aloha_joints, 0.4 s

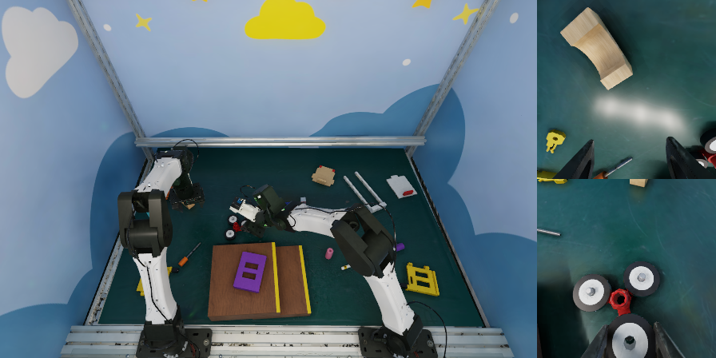R joints 47 127 86 -7 -17 -18, 359 128 40, 24 65 -72, 94 -35 -1, 41. L joints 2 123 102 -69 0 -14, 412 321 67, -1 0 -100, 28 -96 0, 62. Camera -126 36 892, 63 1 -78, 0 -100 -1
[0.033, 2.144, 1.773, -1.205, 0.004, -0.243, 0.67, 0.812, 2.223, 1.507, -0.129, -0.298, -0.306, 0.45]

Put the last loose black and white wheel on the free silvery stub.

[0.033, 2.144, 1.773, -1.205, 0.004, -0.243, 0.67, 0.813, 2.239, 1.501, -0.106, -0.300, -0.307, 0.00]
